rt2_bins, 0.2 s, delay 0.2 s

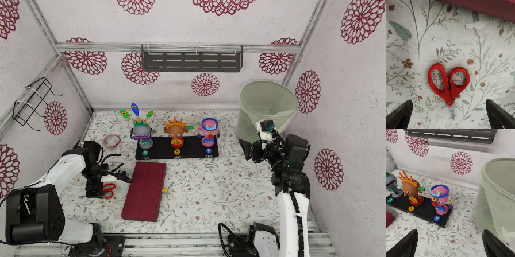R 297 -283 310, 87 38 -32, 40 -92 0, 81. L 221 328 64, -1 0 -100, -99 -14 1, 93. Camera -134 -58 887, 64 -1 -77, -1 -100 1

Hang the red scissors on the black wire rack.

0 128 128 128 128 128 128 39 132 128 116 128 124 132 5
